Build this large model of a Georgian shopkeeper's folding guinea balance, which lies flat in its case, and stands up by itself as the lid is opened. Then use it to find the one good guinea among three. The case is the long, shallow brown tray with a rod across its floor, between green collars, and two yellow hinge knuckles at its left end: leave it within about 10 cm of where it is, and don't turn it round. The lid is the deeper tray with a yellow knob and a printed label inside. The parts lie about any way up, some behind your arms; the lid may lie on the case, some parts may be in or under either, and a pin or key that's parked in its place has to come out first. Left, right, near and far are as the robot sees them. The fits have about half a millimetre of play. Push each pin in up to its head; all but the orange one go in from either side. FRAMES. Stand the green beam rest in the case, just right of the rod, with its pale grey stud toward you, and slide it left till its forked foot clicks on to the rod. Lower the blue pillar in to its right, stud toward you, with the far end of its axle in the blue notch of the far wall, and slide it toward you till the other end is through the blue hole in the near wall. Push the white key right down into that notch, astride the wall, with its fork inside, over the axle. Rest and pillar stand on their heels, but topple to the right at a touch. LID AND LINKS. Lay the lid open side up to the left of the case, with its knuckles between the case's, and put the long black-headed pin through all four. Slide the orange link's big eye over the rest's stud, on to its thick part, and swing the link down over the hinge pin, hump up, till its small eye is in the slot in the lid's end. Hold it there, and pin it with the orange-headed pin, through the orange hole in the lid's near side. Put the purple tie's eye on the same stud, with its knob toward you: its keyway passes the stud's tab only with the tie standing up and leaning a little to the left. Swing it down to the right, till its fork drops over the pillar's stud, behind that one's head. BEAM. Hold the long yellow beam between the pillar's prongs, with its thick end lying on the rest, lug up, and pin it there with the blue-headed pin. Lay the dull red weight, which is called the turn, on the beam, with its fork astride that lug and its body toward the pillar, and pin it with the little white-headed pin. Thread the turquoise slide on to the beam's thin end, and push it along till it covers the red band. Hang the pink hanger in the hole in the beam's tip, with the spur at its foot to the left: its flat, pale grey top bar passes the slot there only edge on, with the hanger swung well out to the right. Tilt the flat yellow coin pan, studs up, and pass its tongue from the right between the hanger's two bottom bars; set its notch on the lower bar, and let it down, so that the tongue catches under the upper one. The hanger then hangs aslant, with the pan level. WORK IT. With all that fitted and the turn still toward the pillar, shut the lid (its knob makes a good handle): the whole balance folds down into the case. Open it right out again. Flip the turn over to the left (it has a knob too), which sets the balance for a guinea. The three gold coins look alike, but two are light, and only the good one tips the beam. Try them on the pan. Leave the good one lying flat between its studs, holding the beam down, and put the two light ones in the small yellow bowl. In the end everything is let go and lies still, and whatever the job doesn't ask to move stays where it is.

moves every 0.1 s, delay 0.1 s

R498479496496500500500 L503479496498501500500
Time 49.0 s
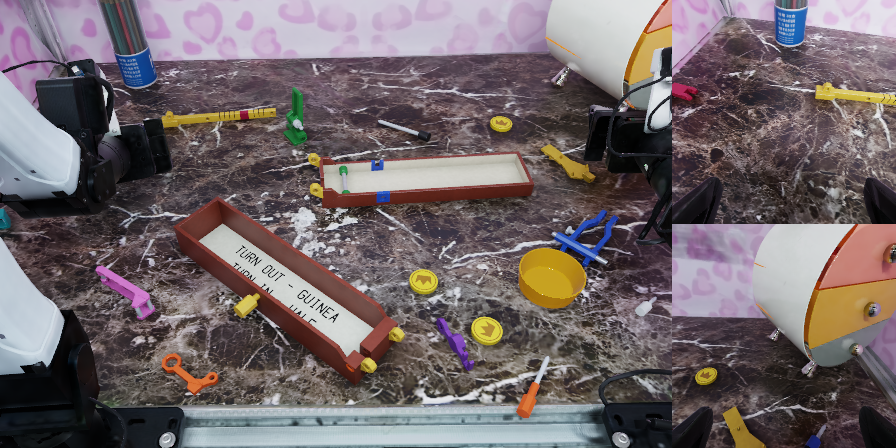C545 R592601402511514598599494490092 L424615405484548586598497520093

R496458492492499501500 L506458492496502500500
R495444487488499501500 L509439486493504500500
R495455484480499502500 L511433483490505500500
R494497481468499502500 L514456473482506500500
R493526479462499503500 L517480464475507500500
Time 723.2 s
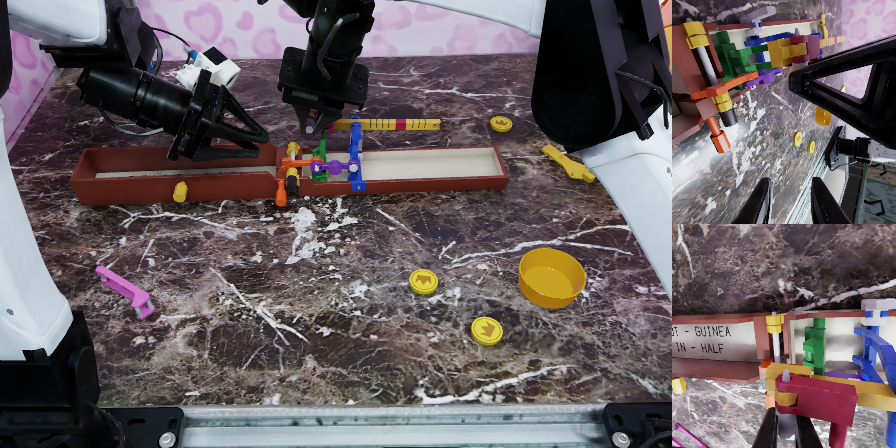C545 R488608401475595519596526494009 L474601387587550501549415480027

hold
hold
hold
hold
hold
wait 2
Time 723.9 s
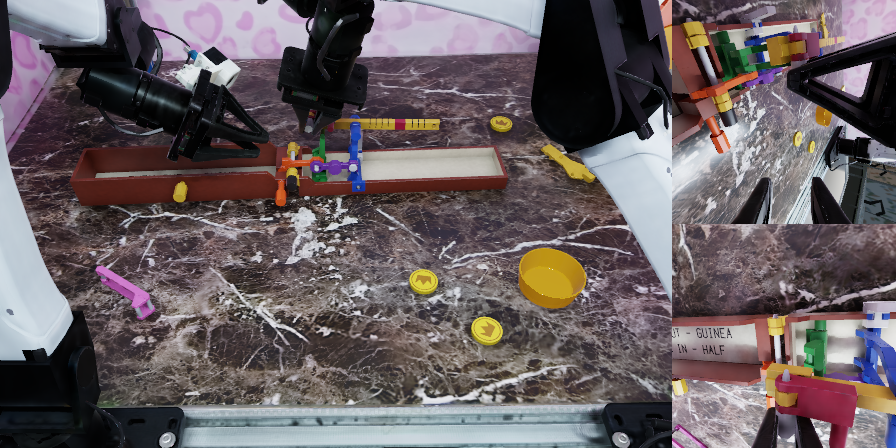C545 R488608402475595519596527494009 L474601387587550501549415480027

hold
R501500499499500500514
R501501499499500500511
R501500499499500500506
hold
R498498498
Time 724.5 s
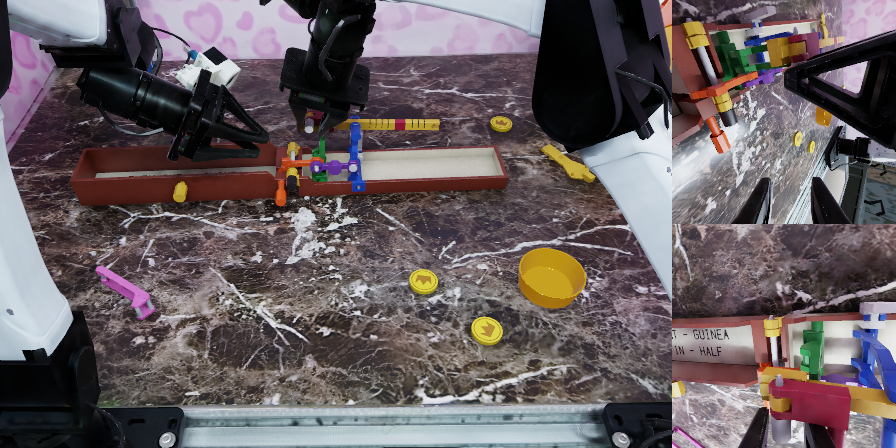C545 R489609402475595519596526493021 L474601387587550501549415480027

R498498498
R498498498
R499498499
R499498499
R499498500
R498498499
R499499500
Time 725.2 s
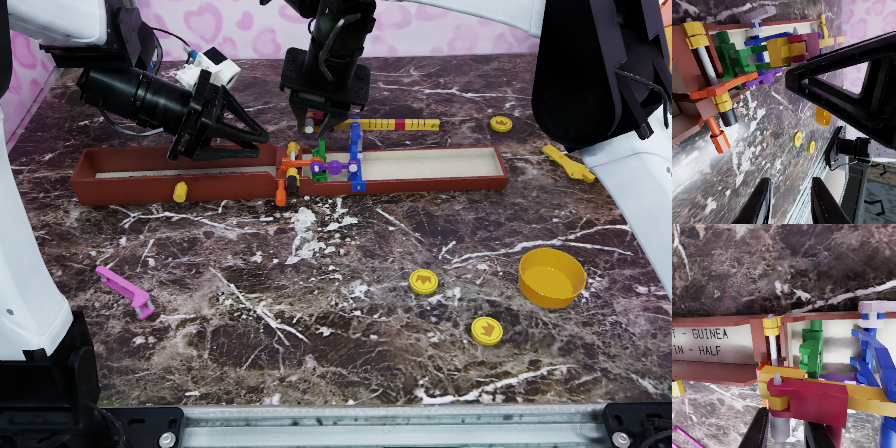C545 R489608402476595519596526493021 L474601387587550501549415480027

hold
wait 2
R500497499 L485504499504497504505
R502493498 L470507498507493508505
R502492498 L468507497508492509500
R503489498 L462507496509491511500
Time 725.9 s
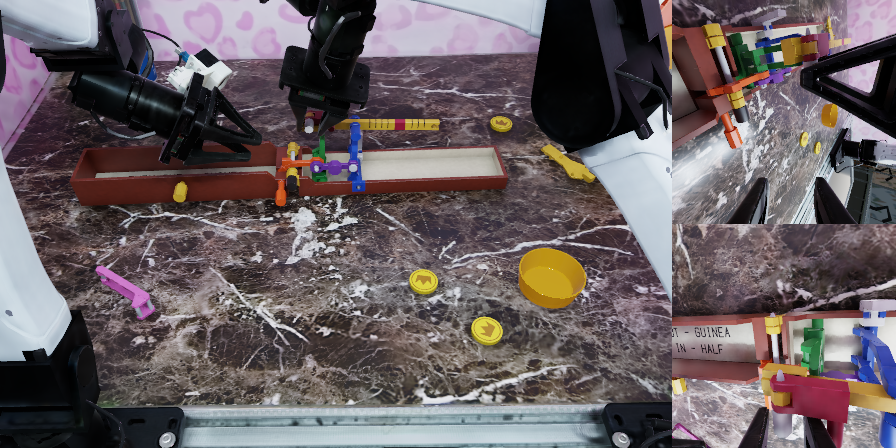C545 R489608401476595518596526493021 L468602386584553507554418481031

R503487498 L461508497511491512500
R503487499 L466509497509493511500
R503481498 L463510497509492512507
R504474497 L461511497509491513507
R503476497 L469510496507493511500
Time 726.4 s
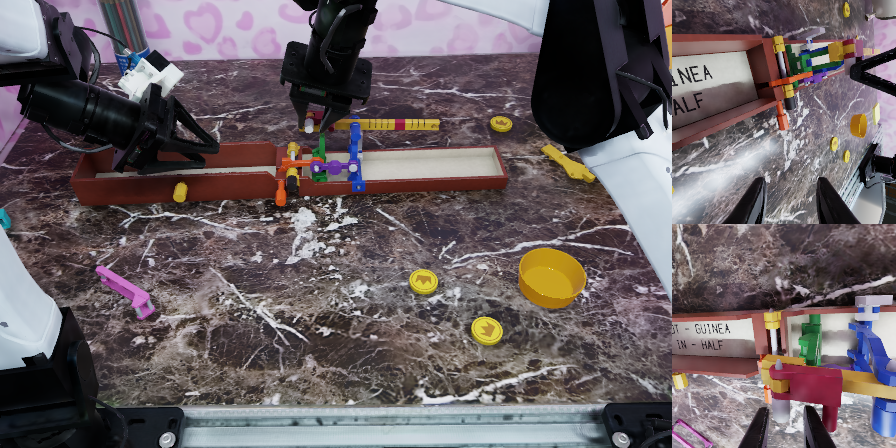C545 R489604401475595518596526493021 L455605385575562522566428479038

R514483487503499498500 L466509496507492512500
R524490476504499495500 L464509497508492513500
R524488478505499496500 L467509496507492511500
R522476483512499499506 L465509497507491512500
R520476485515499500506 L464509497507491513500
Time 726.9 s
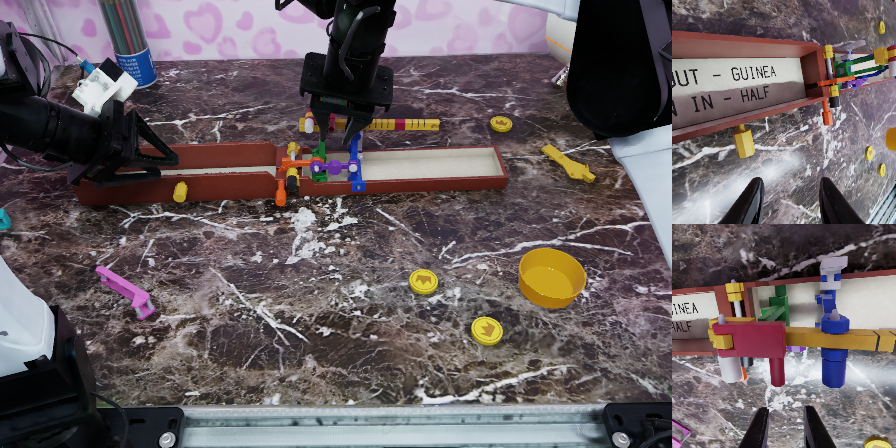C545 R497604393482597516598520492023 L443607384564569535576438481038

R524484482514499498500 L464510497507491513500
R525487482515499498500 L461509497507490514500
R526490483515499498500 L460510498507490515500
R526490484514500498500 L462509498506490514500
R526489484515500497500 L461509498506490515500
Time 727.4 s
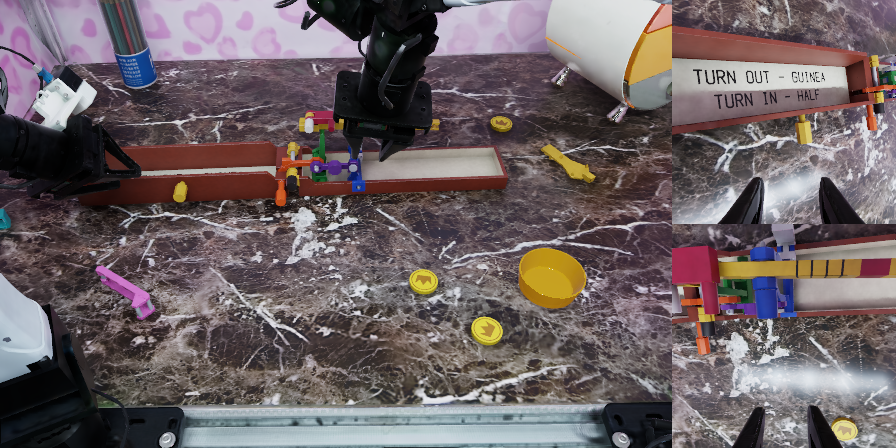C545 R510605382488596524599513495026 L429611383548574547587451488038

R527490484516500497500 L460508498506490515500
R529492482515500496500 L460508497505489515500
R531492481514500496500 L459508498505489515500
R531492482515500496500 L460508498505489515500
R532494481514501496500 L460507498505489515500
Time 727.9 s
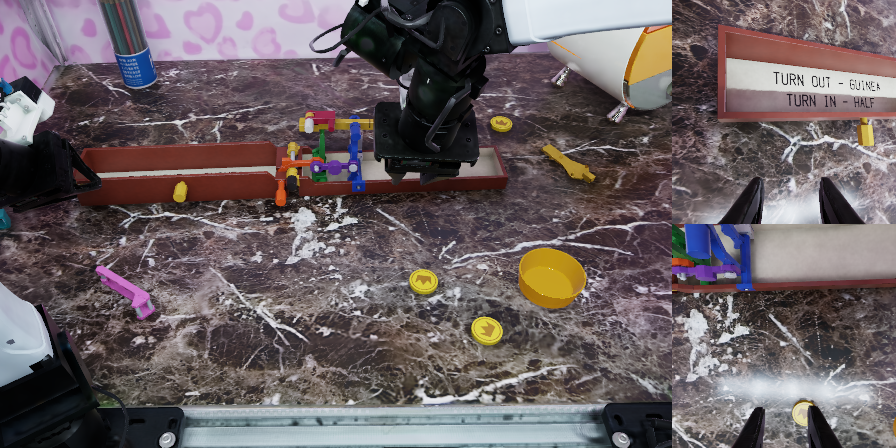C545 R521606372494594534600506499026 L415614382530577556594465498038

R534495479514501496500 L459506498504488516500
R534495480514502496500 L457505499504488516500
R535496480514502495500 L457505499504488516500
R523494489512502497500 L455506498504487516500
R514494498509502499500 L456507497503487516500
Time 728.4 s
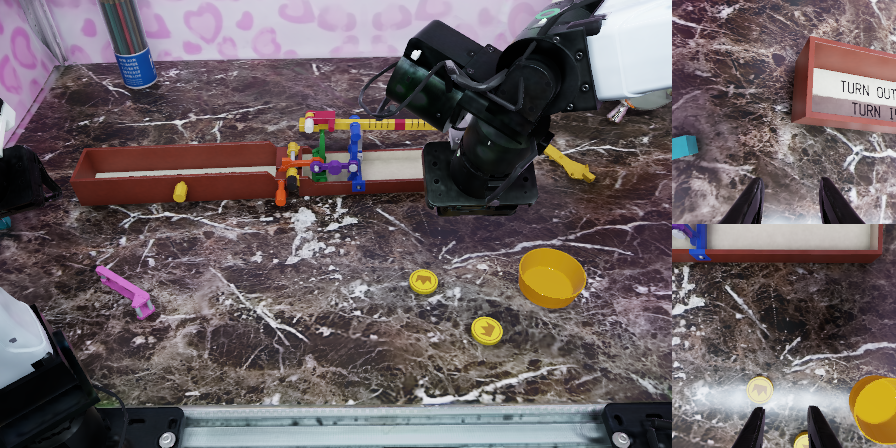C545 R533607361500590543600500501026 L402616381509579561598481511038

R507494504507502500500 L459507497503487515500
R505495504506502500500 L469506499502491511500
R505495503505502500500 L474506498501492509500
R505495503505502500500 L476506498501492508500
R504496502504501500500 L477506497501492508500
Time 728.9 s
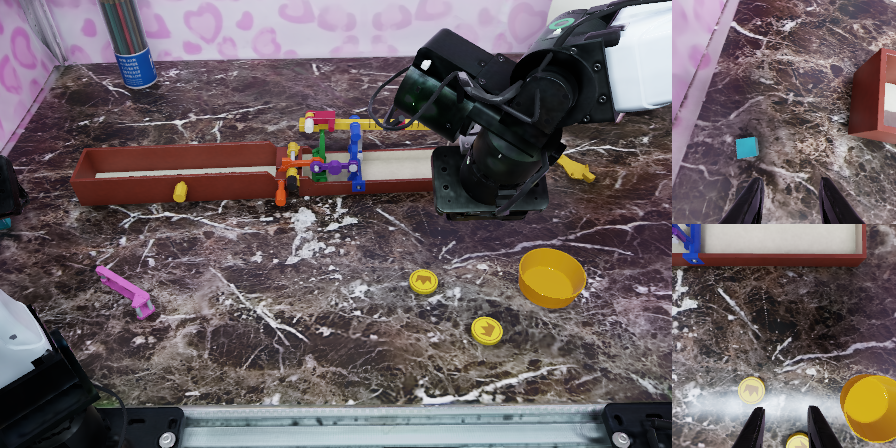C545 R534606362501588547600499499026 L392618380493577563598493520038

R502496501 L479506497500492507500
R500498501 L481506497500493506500
L482505497501493505500
L483505497501493505500
L484505497501494505500
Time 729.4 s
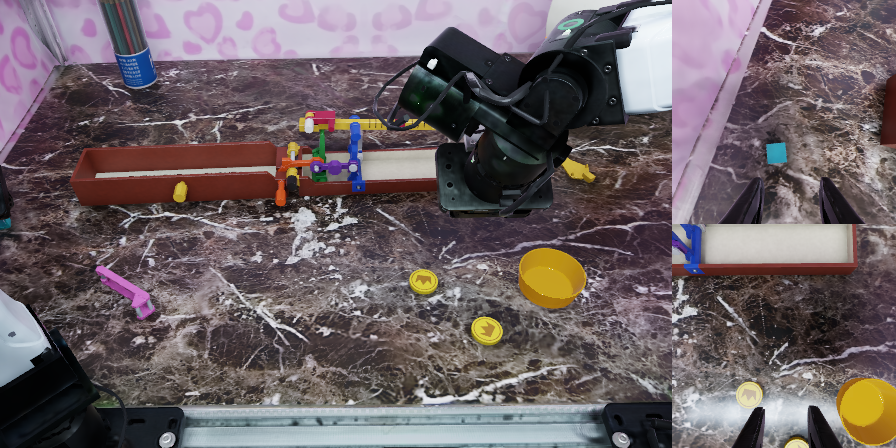C545 R535605363501587549600499499026 L387619380485577562597499525038

L486505497500494504500
L488505497500495503500
L491504497500496502500
L493504497501496502500
L494503497501497502500
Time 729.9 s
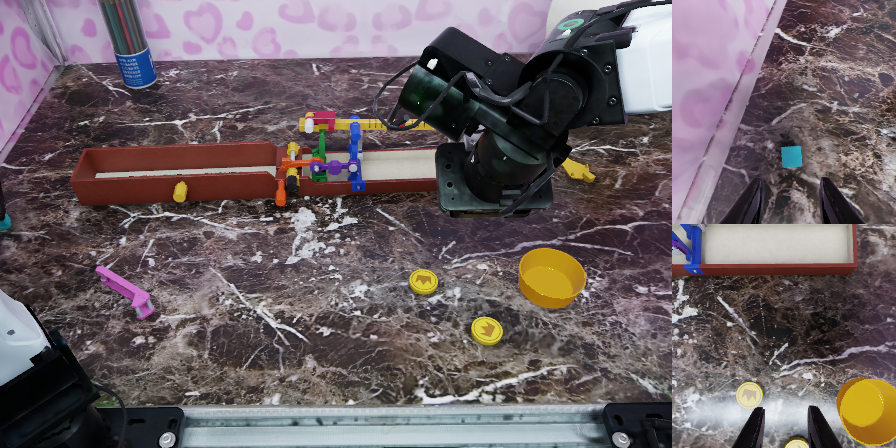C545 R535605363501587549600499499026 L384619380481576562596501527038

L494503497501497501500
L494503497501497501500
L496503498
L498503499
hold
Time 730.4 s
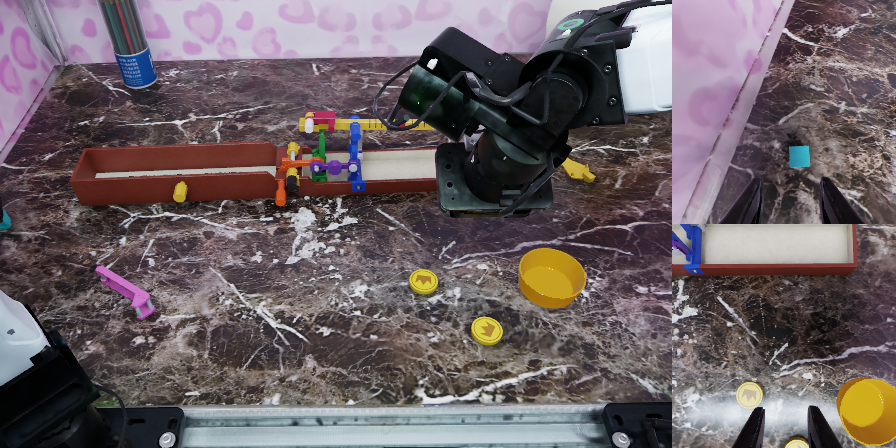C545 R535605363501587549600499499026 L383620379479576562596502529038

hold
hold
hold
hold
L503508504498499499500
L505514507498498499500
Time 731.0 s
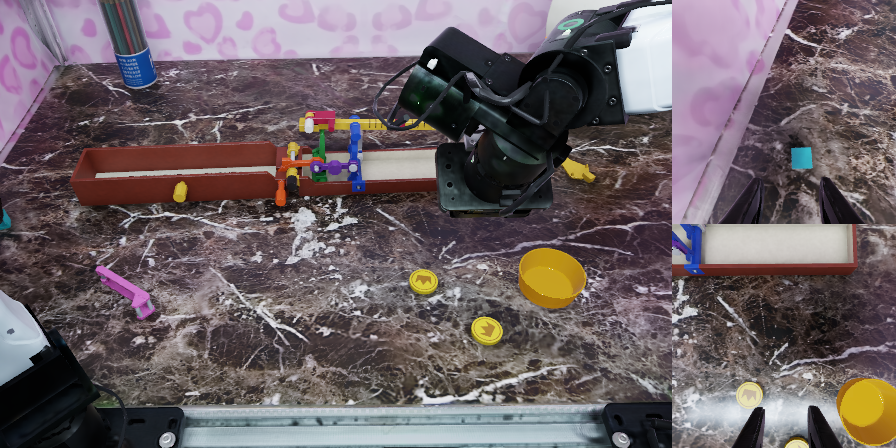C545 R535605363501587549600499499026 L383620380478575562595502531038

L506515509498498499500
L505513510
L501508511500498500500
L500507510
L500503508
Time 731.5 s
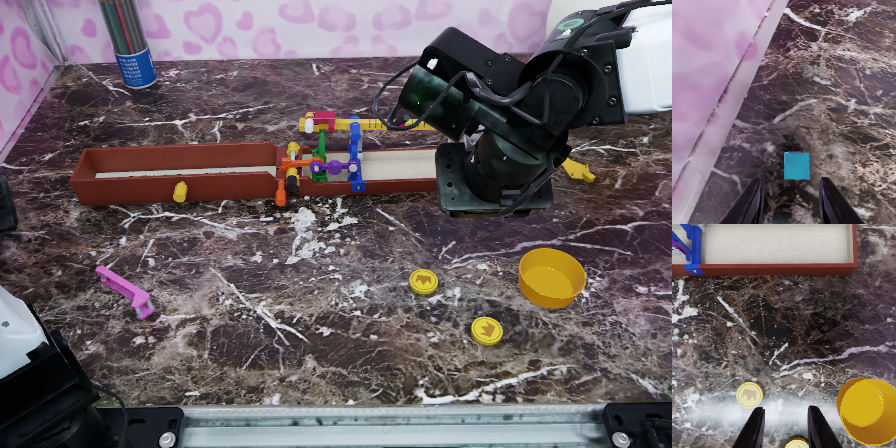C545 R535605363501587549600499499026 L384627381478578558594501534038

L499500509
L498500510
L499502511
L499502511
L498500512
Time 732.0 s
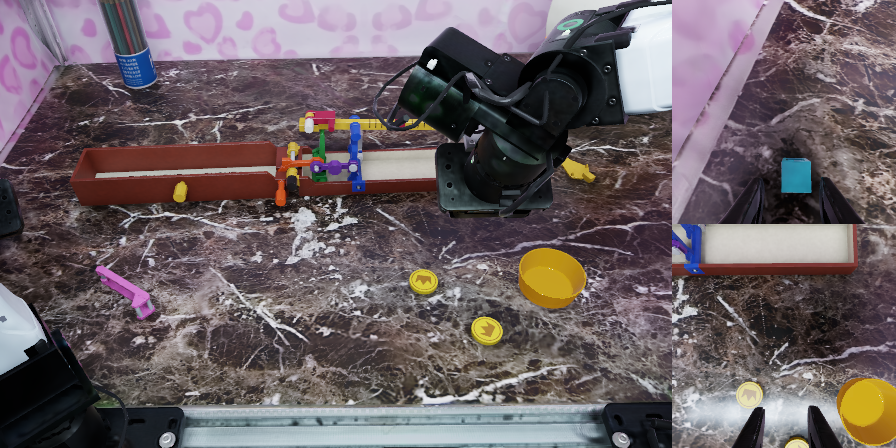C545 R535605363501587549600499499026 L384630382478579558594501535038

L497496511502501502500
L498496509
L500496507
L500496507
L500496507
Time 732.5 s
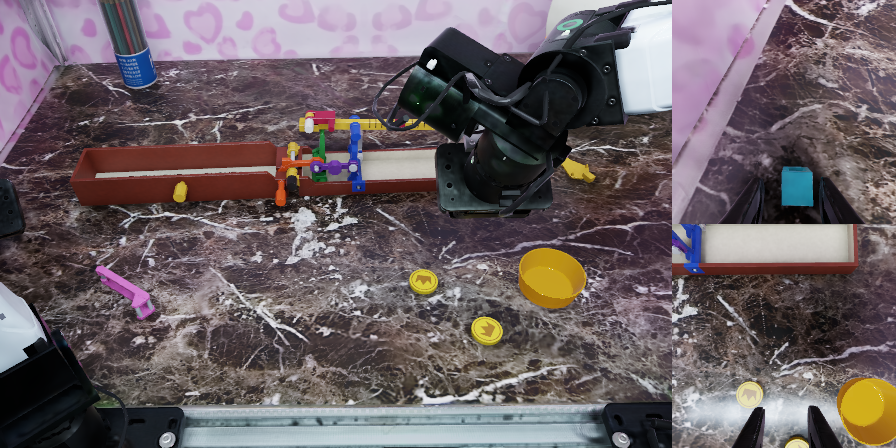C545 R535605363501587549600499499026 L383630384477578559594501535038

L500496506
L500497504
hold
hold
hold
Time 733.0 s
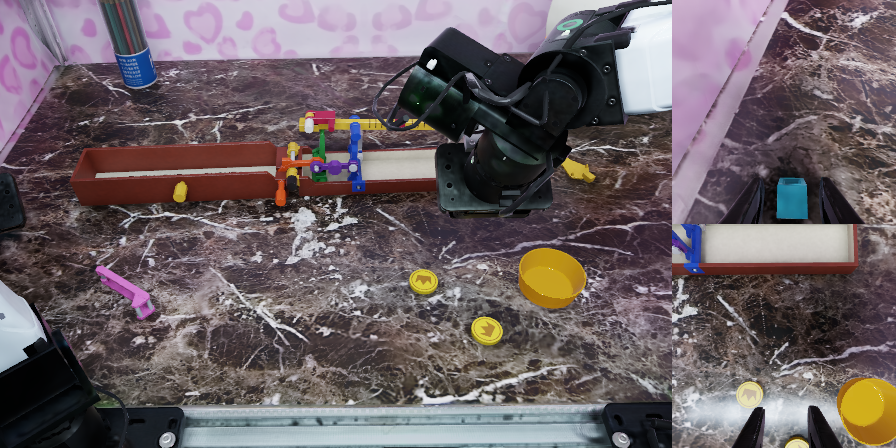C545 R535605363501587549600499499026 L383629385477577559594502534038

L501501499500500500495
L501501499500500500495
L500501499500500500490
L500501499500500500490
L500500499500500500490
L500501499500500500490
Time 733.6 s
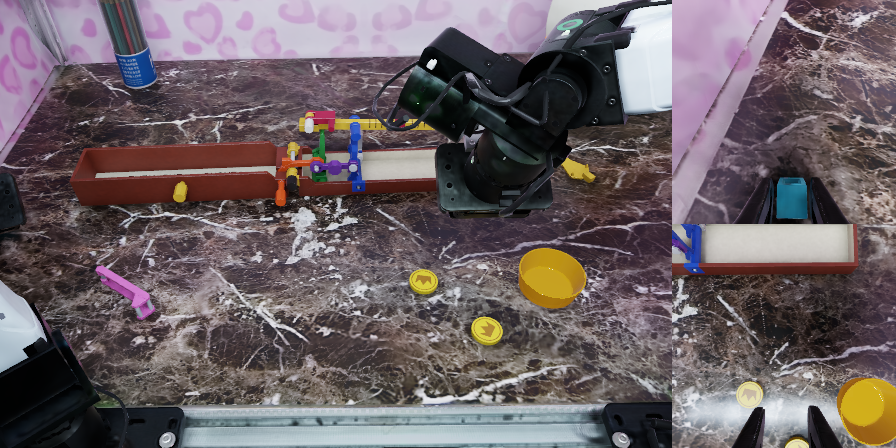C545 R535605363501587549600499499026 L383629385477577559594502534023

L500500499500500500490
L500500499500500500491
L501500499500500500492
L501500500500500500495
L501501500500500500495
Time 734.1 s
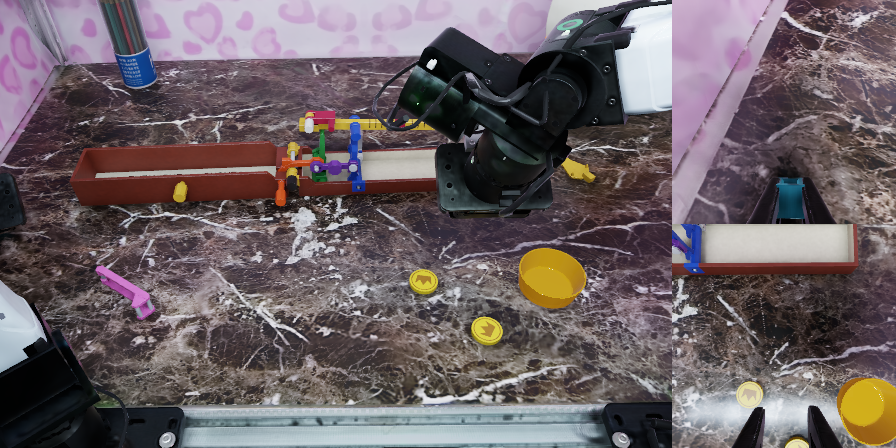C545 R535605363501587549600499499026 L383629385477577559594502534015

L500501499500500500505
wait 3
L500488498
L500474497
L508460494
L514448495501502501500
L526462494501504501500
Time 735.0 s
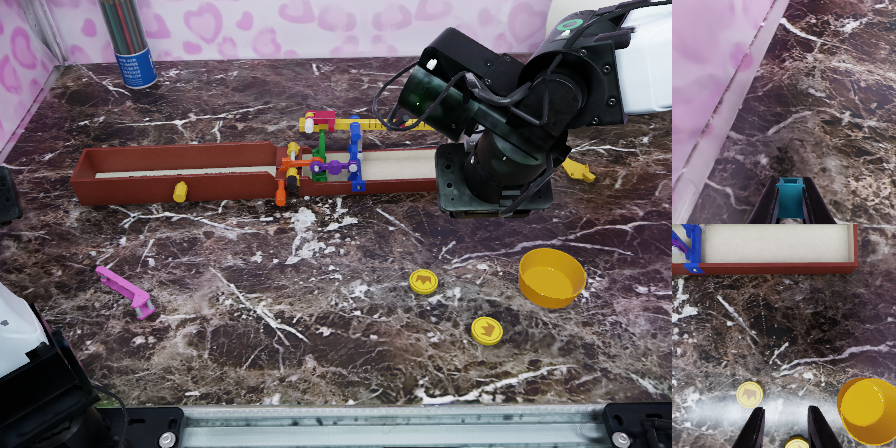C545 R535605363501587549600499499026 L385620384477576560594502534016

L538483491499504499500
L544502488497504497500
L546511484495503497500
L543507485497502498500
L540502488499502499500
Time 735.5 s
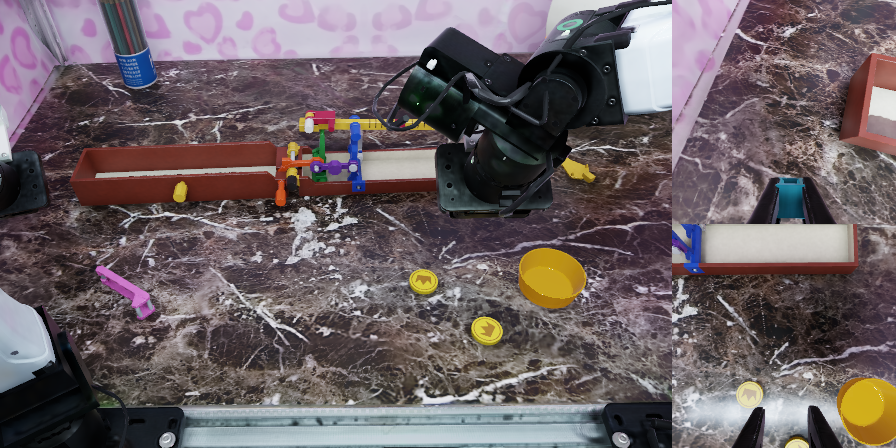C545 R535605363501587549600499499026 L402617381482577561597502525015

L538501489500502500500
L538502489500501500500
L538503488499501499500
L538503488499500499500
L536503488499499500500
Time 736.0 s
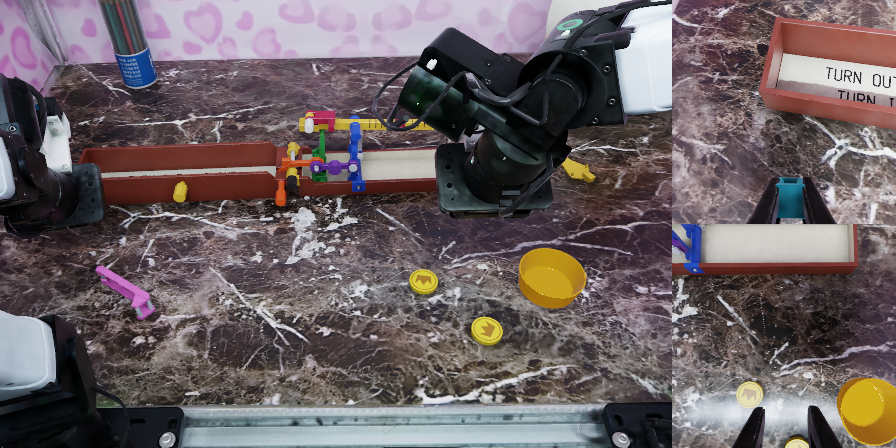C545 R535605363501587549600499499026 L420618378488576563599501516015

L535504487499499500500
L534505487499499500500
L533504487499498500500
L533504487499498500500
L532504488499497500500
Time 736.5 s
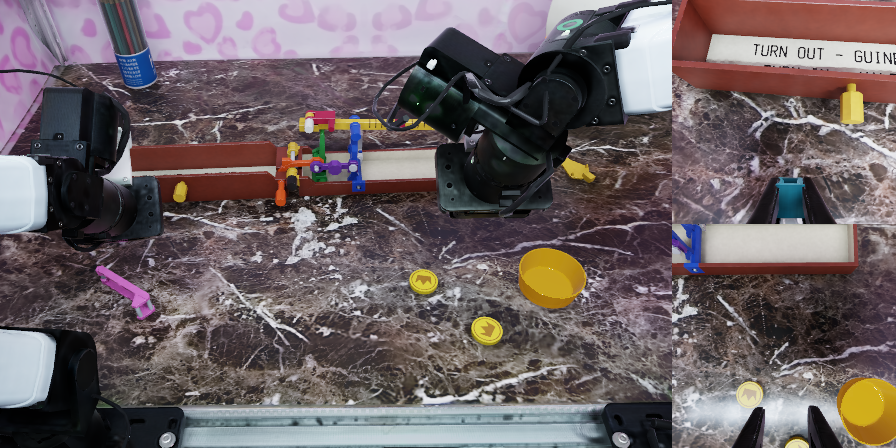C545 R535605363501587549600499499026 L439620374495577564600501507015

L531504488499497501500
L530504488499496501500
L530505489499496501500
L530502491501496501500
L531498495502496501500
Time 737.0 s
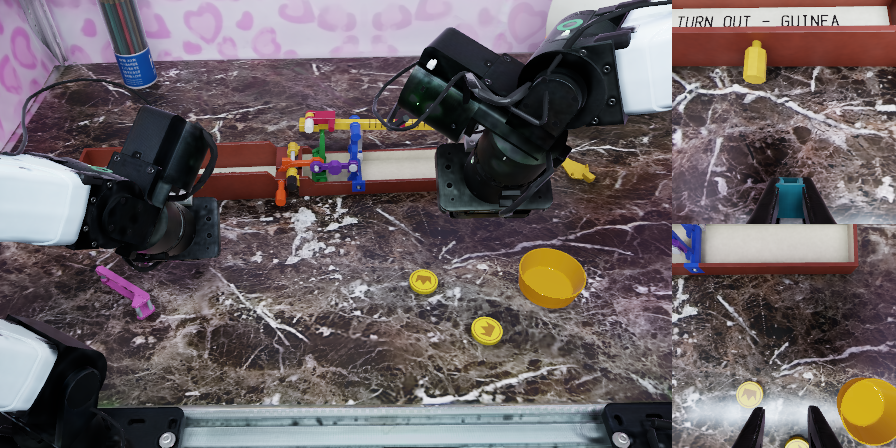C545 R535605363501587549600499499026 L455624367498579561600502501015

L533494498503497500500
L534493499504497500500
L532494498503497500500
L521495500503496500500
L516494501503495500500
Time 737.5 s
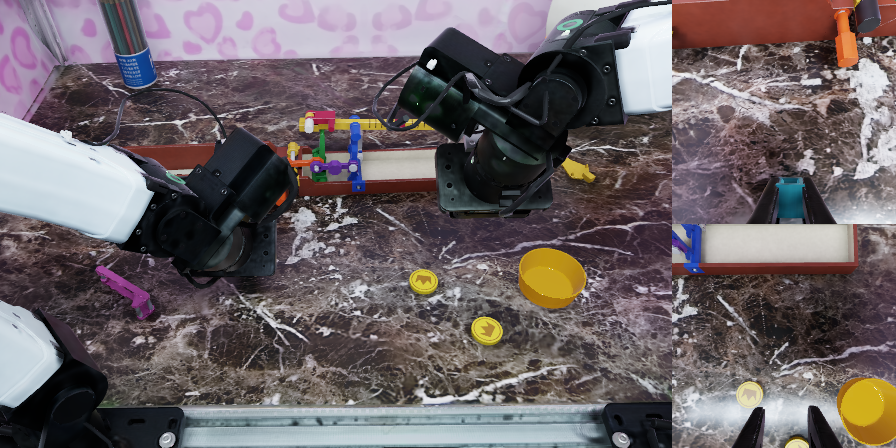C545 R535605363501587549600499499026 L471625364501579561600501496016

L513494501503496501500
L514494501503497501500
L513495501502498501500
L509495502502498502500
L507495502502498502500
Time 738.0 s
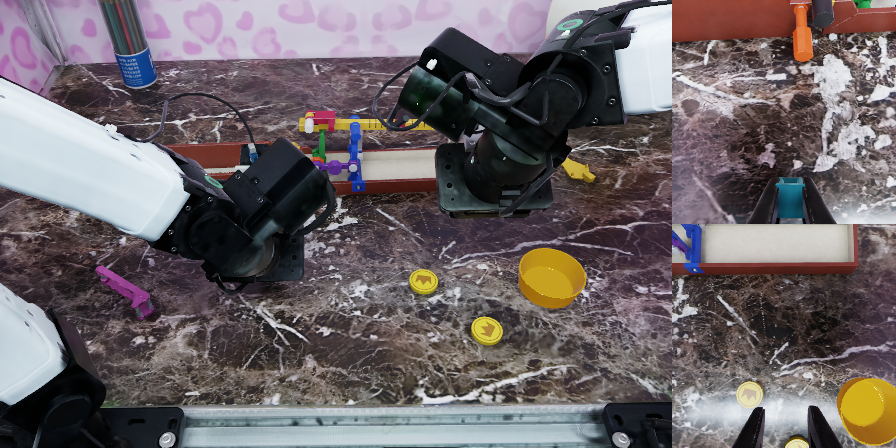C545 R535605363501587549600499499026 L477625363502578562600500497016

L506495502502498502500
L506495502502498502500
L506495502502498502500
L505495502502499503500
L502495502502498503500
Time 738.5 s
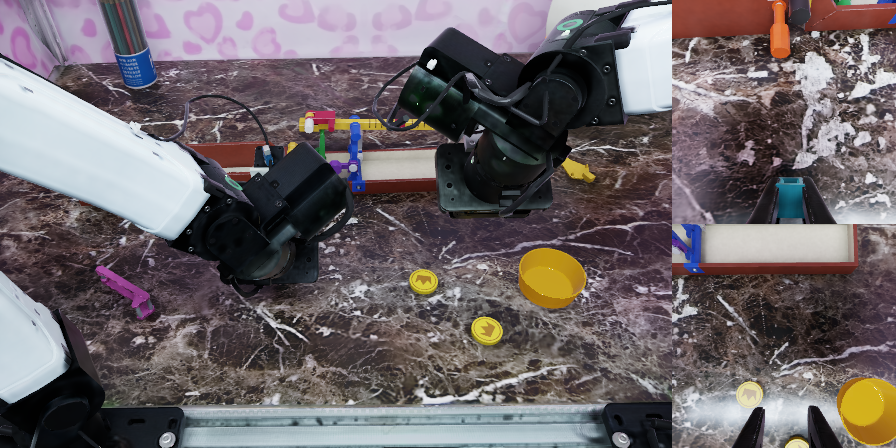C545 R535605363501587549600499499026 L481625362503578562600500496016

L499495503502498503500
L497495503502498503500
L497495503502498503500
L497495503502498503500
L497495503502498503500
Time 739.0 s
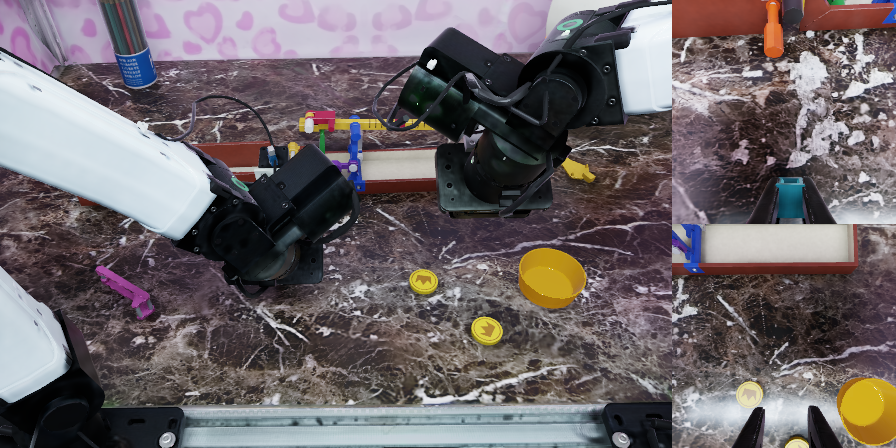C545 R535605363501587549600499499026 L481625362502578563600500496016

L498496503
L498498502
hold
hold
hold
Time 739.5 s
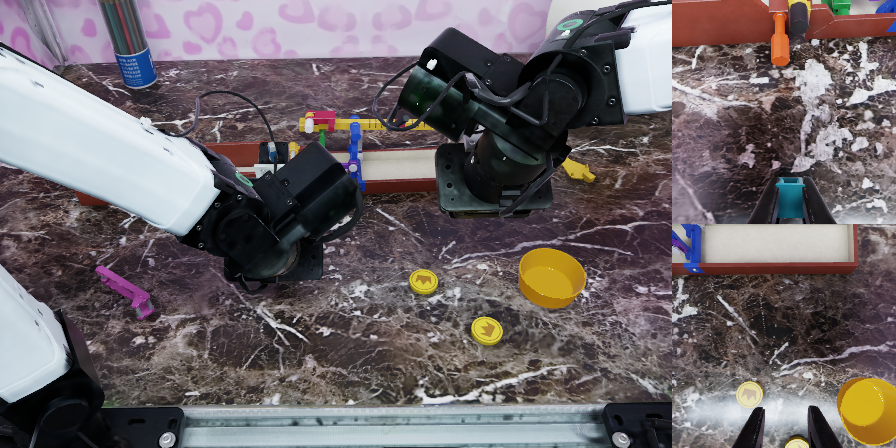C545 R535605363501587549600499499026 L480624363499577564600503498016

hold
L501503500
L502507500500501498500
L502509500
L502510500
L500510498
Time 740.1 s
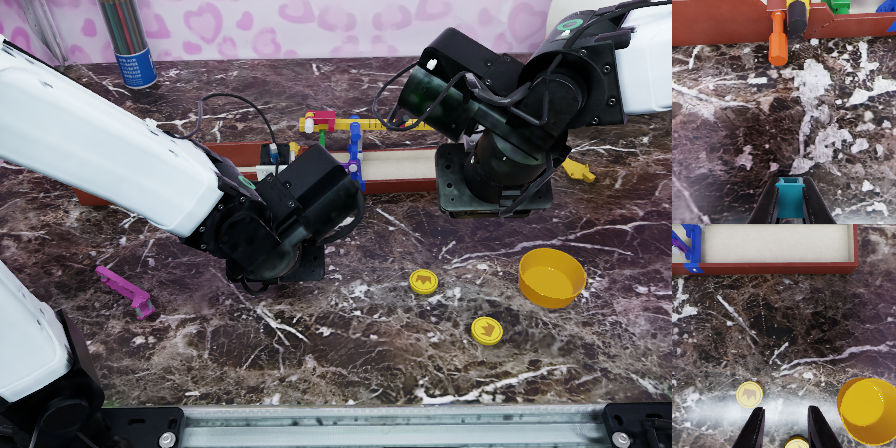C545 R535605363501587549600499499026 L481625364500577564600502498016

L499512498
L499512498
L499511498
L499508498
L499505498
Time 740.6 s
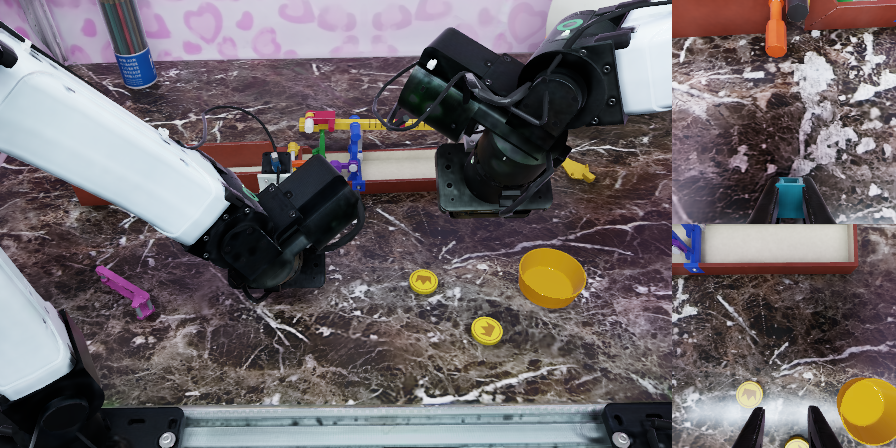C545 R535605363501587549600499499026 L481628364500577564600502498016

L499505498499500499514
L498505497499500499513
L498505498499500499509
L499503498
hold
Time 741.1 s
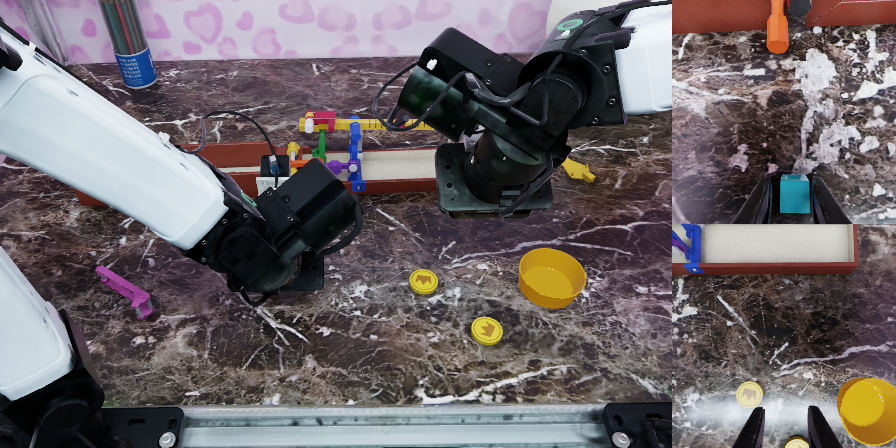C545 R535605363501587549600499499026 L481629363500577564600502498028

L502500499
hold
hold
hold
hold
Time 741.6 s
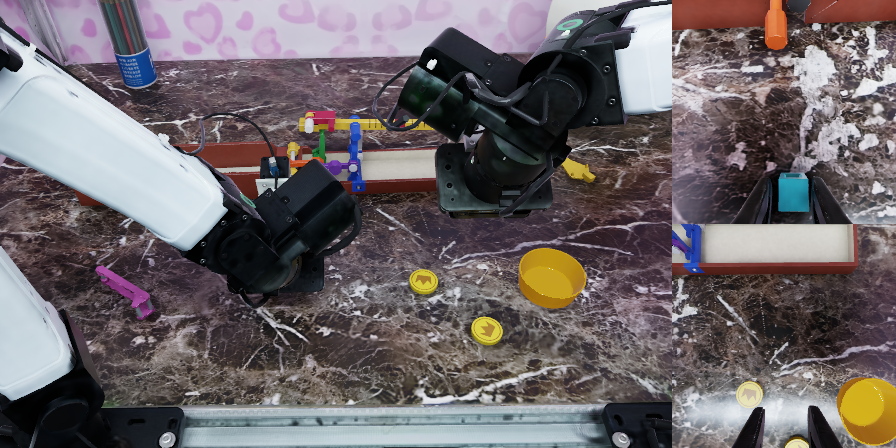C545 R535605363501587549600499499026 L481629363501577564600501498028

L500496497
L500492494
L500488492
L499485491
L498482491
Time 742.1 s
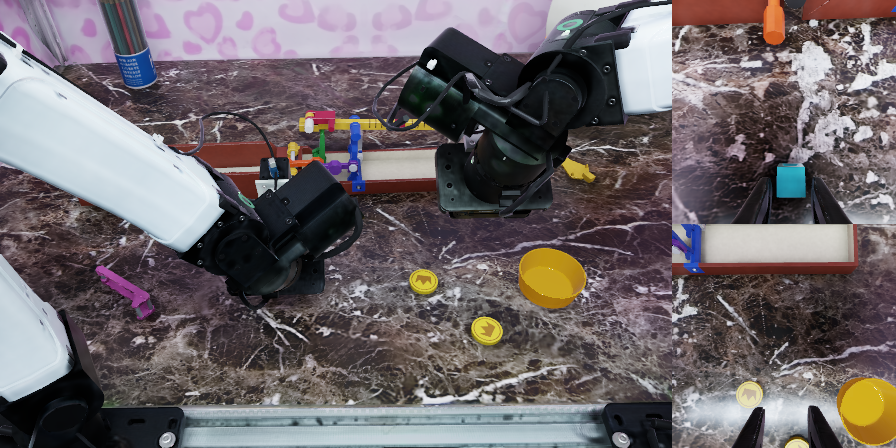C545 R535605363501587549600499499026 L481627361502577563600500497028

L498480491
L489473494
L479467497501498502500
L466470500502498503500
L457477503501499504500
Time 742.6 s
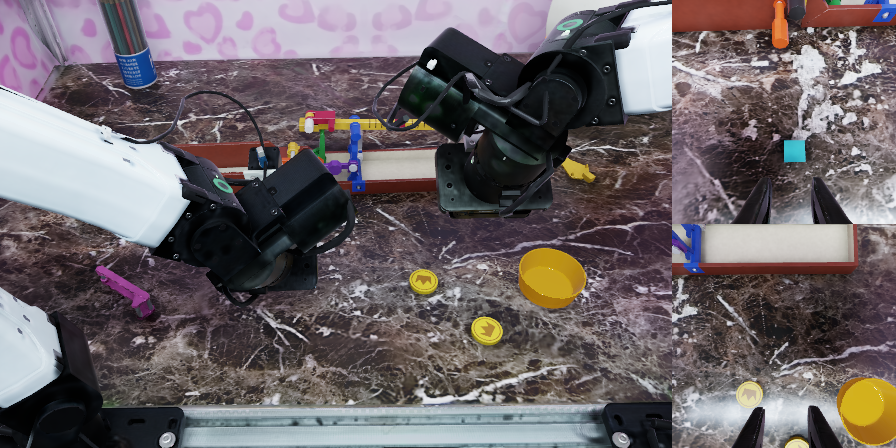C545 R535605363501587549600499499026 L478618358505577564600496498028

L453486503500500506500
L450494500498502507500
L453495498497504507500
L457495498497505506500
R488504499500500500505 L459494497497506506500
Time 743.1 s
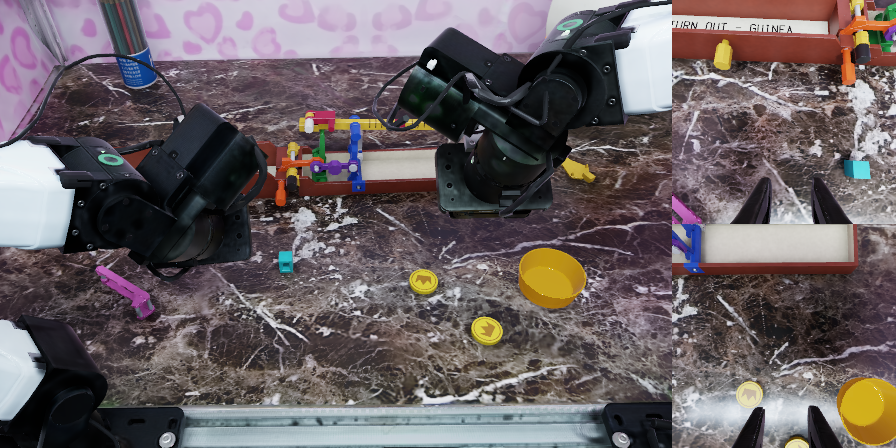C545 R535605363501587549600499499026 L460611361501575566600496504028

R475508499500500500505 L460495497497507506500
R466509499 L462496497497508506500
R461505503501502503500 L463496497496509505500
R460501505503503505500 L465495497496510505500
R462500506504503505500 L468495497496511504500
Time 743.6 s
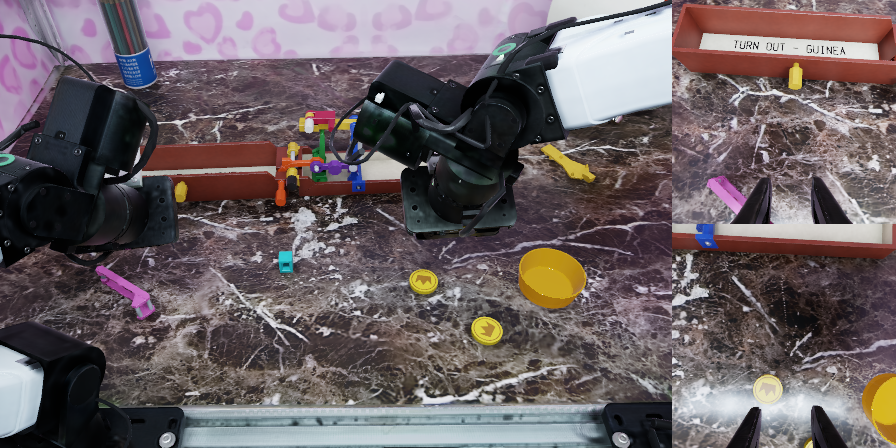C545 R524611361503589546600496502031 L441608362496575566600498508028

R462502505504503504507 L471491499498512503500
R462502505504503504507 L472487501500513502500
R462502506503504504500 L474482505502513502500
R460503505503504503500 L489483506503514501500
R457505505503504503500 L502487506503514501500
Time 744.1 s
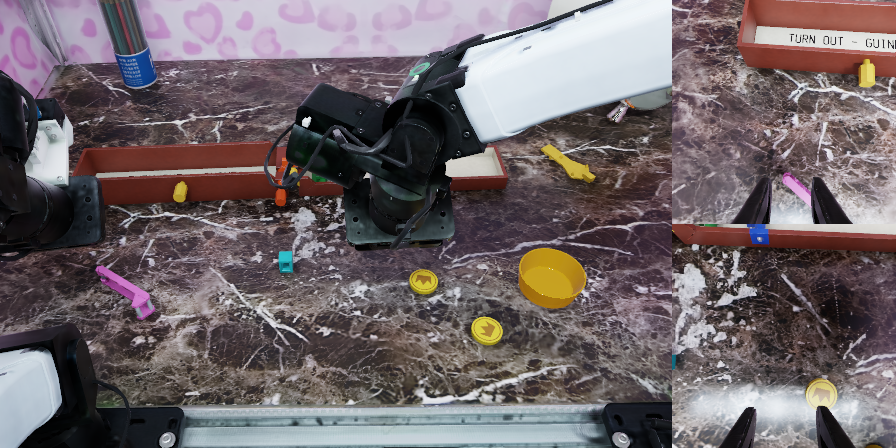C545 R510615361501589546600498501037 L424607361494578562600501509028

R464504503503503502500 L510489505503512501500
R464506503503503502500 L508489505503508501500
R466505503503503501500 L505489505503506501500
R465505504503503501500 L503488505503504500500
R476503503503502500500 L502490504503503500500
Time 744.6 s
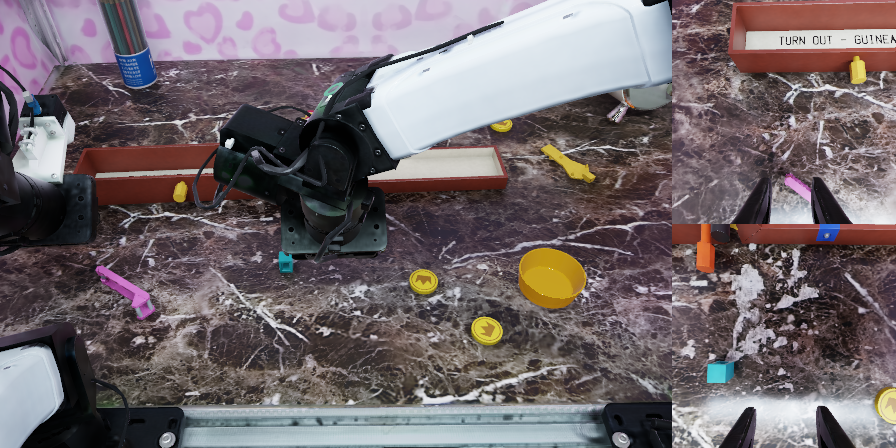C545 R493619361499588547600500501037 L426606362500577564600501499028

R483503502502502499500 L502494503
R485501503502503499500
R483502503502503500500
R485503502502502500500
R490503502502502499500
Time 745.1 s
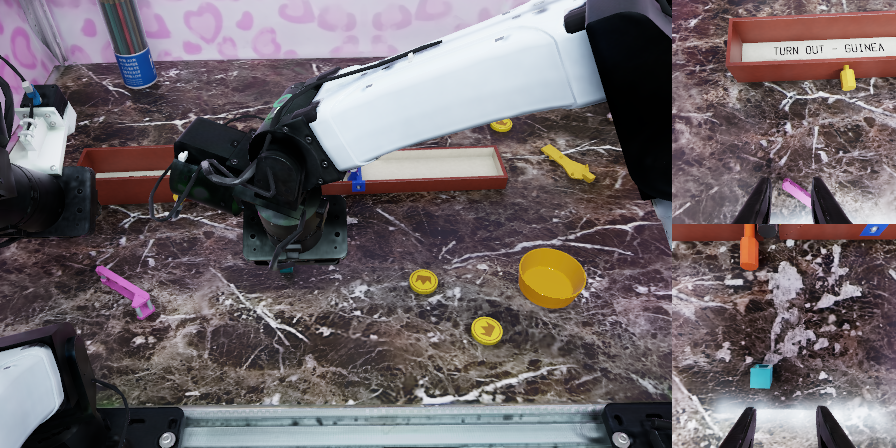C545 R486621361499588547600501500037 L427604362501576565600501497028

R491501503502502499500
R491500503502502499500
R491500503502502499500
R492501502502501499500
R494501502503501499500
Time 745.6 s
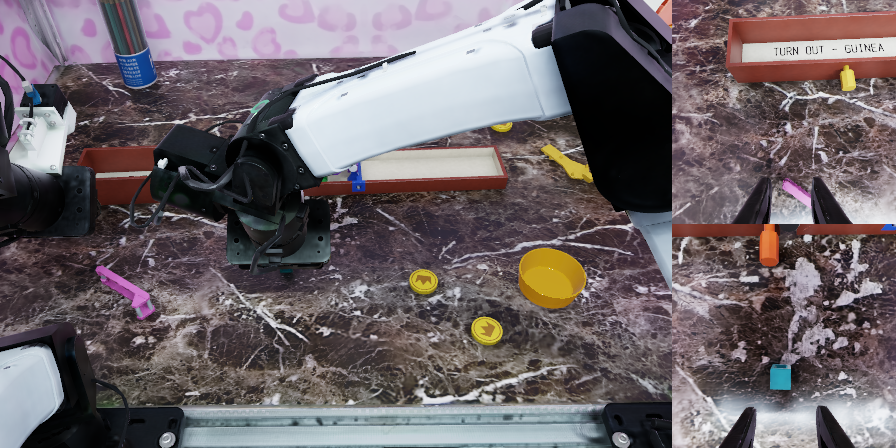C545 R482622361499589546600501500037 L427604362501576565600501497028

R497501503503502499500
R498500503503502499500
R499499504502502499500
R499498504
R499499504
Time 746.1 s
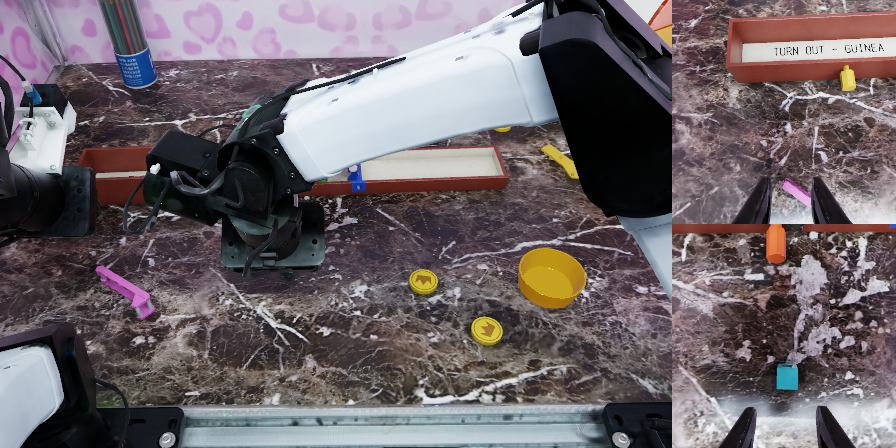C545 R481622360500588547600500500037 L427604362501576565600501497028

R500499504
R500500503
R501500502
hold
hold
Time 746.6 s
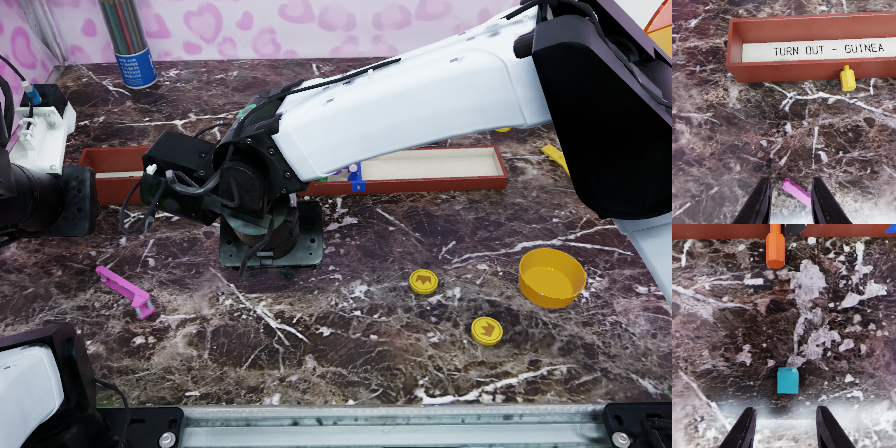C545 R481622361501588548600499499037 L427604362501576565600501498028

hold
R501507504
R502513507
R502516508
R503520508
R504519508
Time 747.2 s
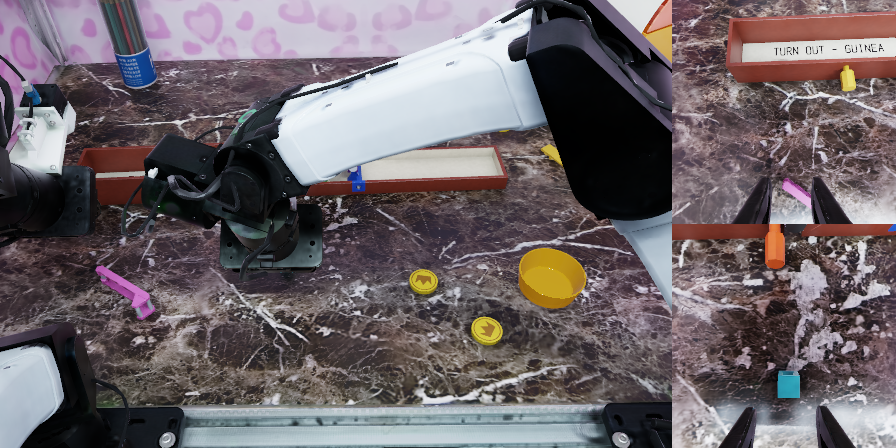C545 R481625362501588548600500498037 L427604362501576565600501498028

R503517508
R502515507
R502514507
R502514506
R503514505
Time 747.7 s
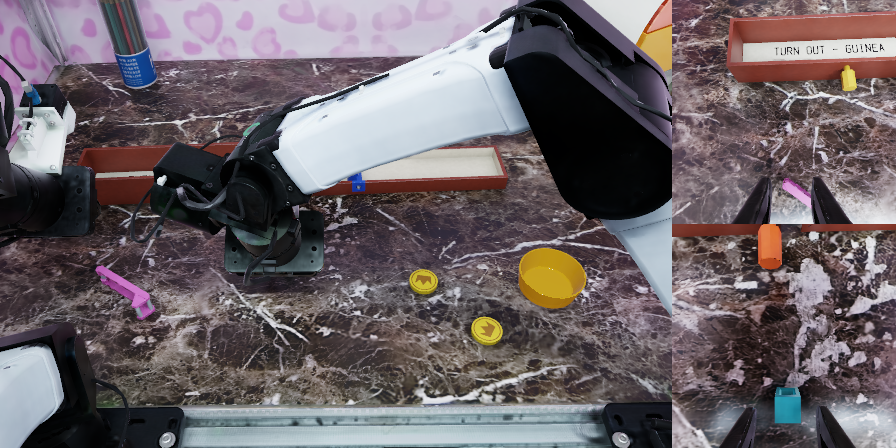C545 R481628364501587549600500497037 L427604362501576565600501498028

R503513505
R503511503
R504509503
R504508502
R504507501
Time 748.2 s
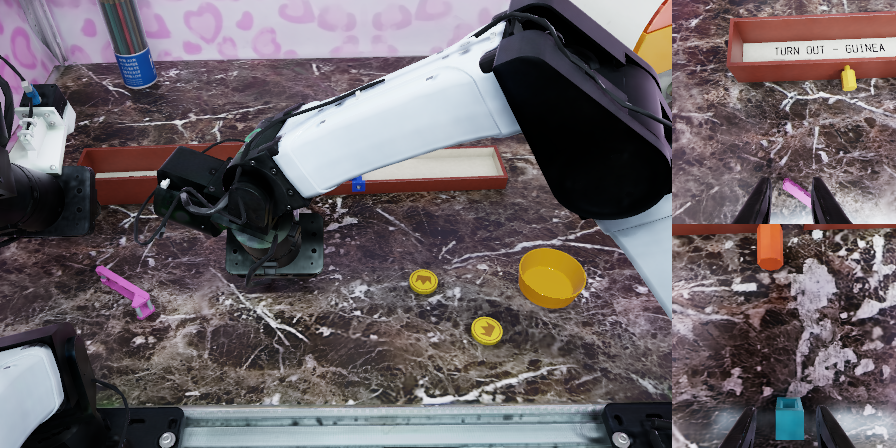C545 R481630365501587549600500497037 L427604362501576565600501498028

R504507501
R504507501
R503505501
R501503501
hold
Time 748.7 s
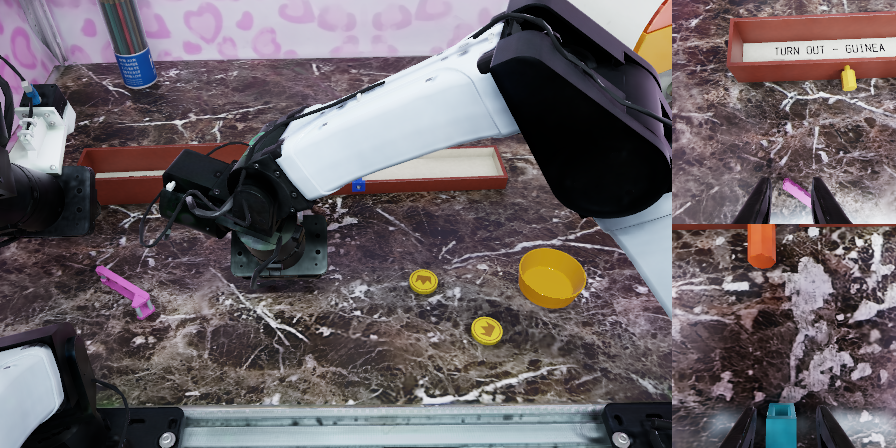C545 R482631366502587549600499498037 L427604362501576565600501498028

R500502498
R500502498
R500501498
hold
R499500499499500501495
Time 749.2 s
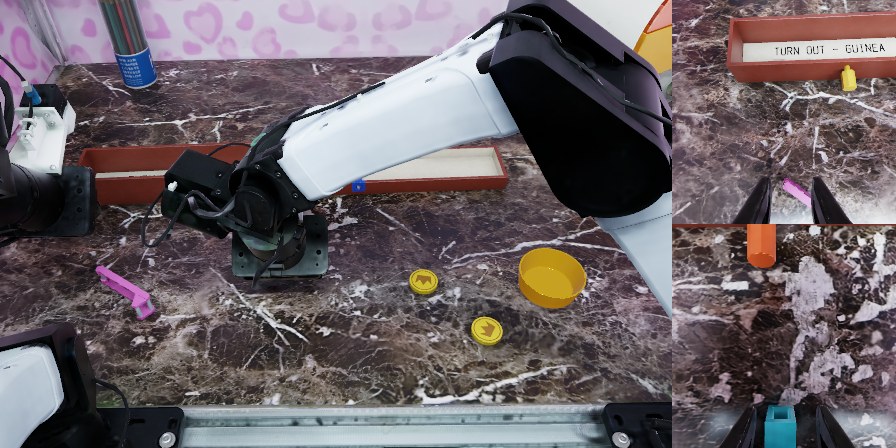C545 R482632365502588548600499499037 L427604362501576565600501498028

R500499499500500500495
R500499500500500500490
R500499500500500500490
R500499501500500500490
R500499500500500500490
